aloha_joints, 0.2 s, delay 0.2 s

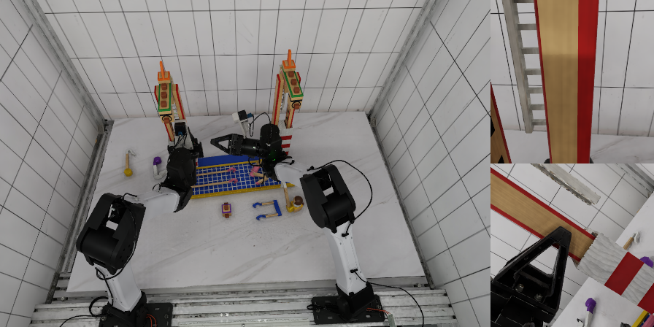R joints 25 133 90 45 -53 57, 484 71 184, 20 98 2, 57 -10 -82, 53. L joints -23 107 57 51 -30 1, 511 169 213, 100 10 0, 10 -100 -1, 15. Camera -99 -2 933, 55 -2 -83, -4 -100 0
[-0.409, 1.868, 0.987, 0.888, -0.520, 0.010, 0.16, 0.437, 2.327, 1.578, 0.794, -0.928, 0.989, 0.56]

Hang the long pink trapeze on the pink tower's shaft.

[-0.409, 1.872, 0.992, 0.887, -0.520, 0.009, 0.32, 0.437, 2.327, 1.578, 0.794, -0.928, 0.989, 0.57]
